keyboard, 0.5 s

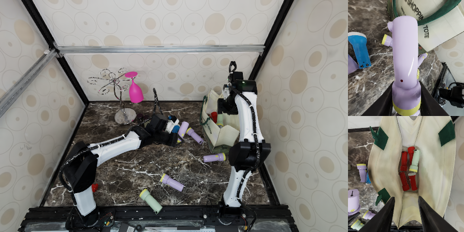R 259 618 543, -3 94 33, 100 4 -3, 48. L 30 726 440, 72 65 23, 65 -53 -54, 44. Camera 878, 1 77 64, 100 -1 0

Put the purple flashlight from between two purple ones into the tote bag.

R> x1 L> d1 r5 x15
